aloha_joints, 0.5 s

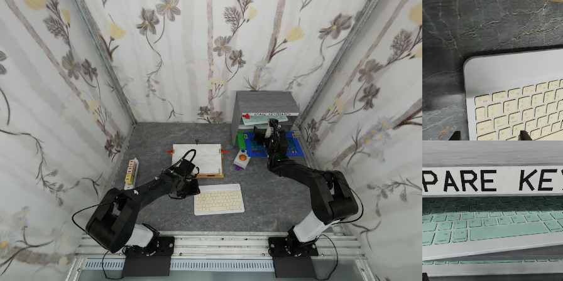R joints 13 96 51 41 11 1, 496 -224 233, 99 2 -10, 2 -100 0, 94. L joints -30 82 42 -30 15 -38, 225 129 51, 14 -36 -92, 5 -93 37, 41. Camera -107 61 878, 63 -1 -78, 0 -100 2
[-0.529, 1.426, 0.736, -0.530, 0.255, -0.658, 0.44, 0.227, 1.683, 0.888, 0.710, 0.201, 0.020, 0.99]

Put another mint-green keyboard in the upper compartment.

[-0.527, 1.431, 0.729, -0.552, 0.248, -0.645, 0.43, 0.239, 1.661, 0.876, 0.697, 0.214, 0.020, 1.00]
